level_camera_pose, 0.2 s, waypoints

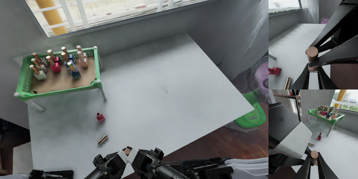R -3 456 37, -80 32 51, 51 -8 85, 17. L -14 501 36, 68 36 64, 67 8 -74, 20. Camera 622, 2 87 49, 100 -3 0
R499614259420532551551492585017 L496625259568536564567508426020

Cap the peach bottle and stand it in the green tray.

R499613260422530555556494583000 L497623260565534568570506429000
